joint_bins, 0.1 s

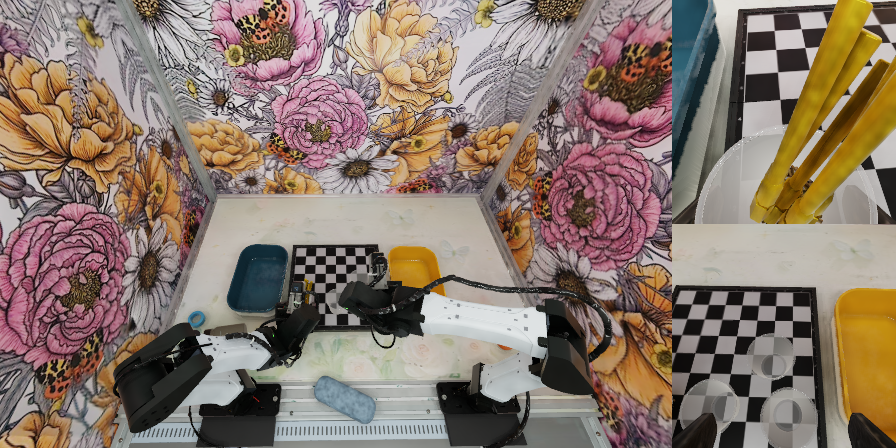R joints 68 86 65 -43 44 55, 237 -36 183, 77 2 -64, 3 -100 0, 83. L joints -51 73 13 13 -37 -30, 243 167 50, 81 -5 -58, -8 -100 -2, 74. Camera -126 68 879, 64 -1 -77, -1 -100 1

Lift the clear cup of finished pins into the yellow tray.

128 128 128 128 128 128 232 124 117 130 108 125 123 205
